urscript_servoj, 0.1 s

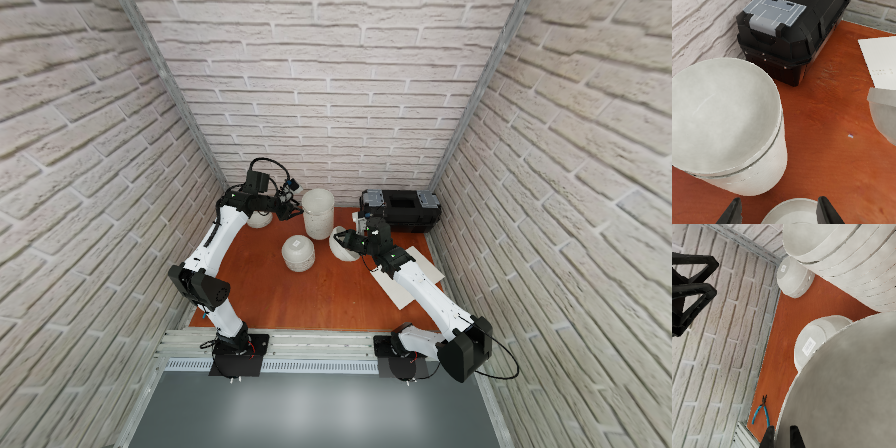R joints 30 69 63 -16 -24 48, 306 -56 301, 52 77 -37, 25 -55 -80, 7. L joints -15 102 114 -56 33 32, 417 97 337, 44 -69 -58, -86 -50 -5, 39. Camera -112 -50 877, 64 0 -77, 1 -100 1
servoj([0.5182, 1.2108, 1.0914, -0.2860, -0.4265, 0.8418]) # right
rq_move(235) # right
servoj([-0.2605, 1.7744, 1.9850, -0.9702, 0.5808, 0.5503]) # left
rq_move(148) # left

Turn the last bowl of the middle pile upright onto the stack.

servoj([0.5756, 1.2966, 1.1842, -0.4073, -0.5621, 0.3857]) # right
rq_move(255) # right
servoj([-0.2836, 1.7764, 1.9623, -1.0321, 0.6289, 0.5786]) # left
rq_move(147) # left
